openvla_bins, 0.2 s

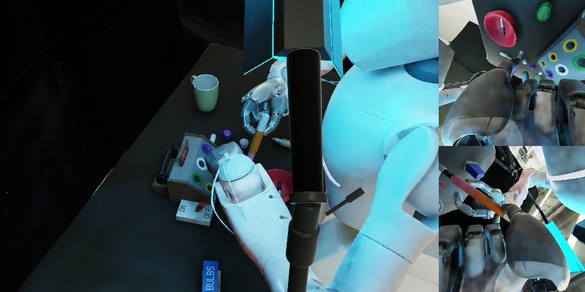R 99 -35 1063, -5 92 -39, 100 6 2, 17, tips -38 -89 194, -36 -112 195, -20 -80 96, 0 -81 91, 19 -87 80. L 57 50 1108, 28 33 90, -68 -59 43, 26, tips -41 82 197, -40 117 197, -19 77 100, 2 78 95, 21 84 84. Camera 984, 0 -68 -73

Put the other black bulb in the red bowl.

128 128 128 128 128 128 0 128 128 128 128 128 128 128 128 128 128 128 128 128 128 128 134 132 140 127 132 124 76 128 128 128 128 128 128 128 128 128 128 128 128 128 128 128
